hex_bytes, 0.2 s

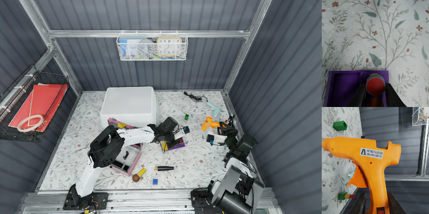R 318 704 452, -21 15 97, 9 -98 18, 29. L 105 833 424, 61 78 14, 24 -1 -97, 27. Camera 867, -1 77 64, 100 1 0

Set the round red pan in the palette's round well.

800800800800800800FFF7E87E9817800800800C2F
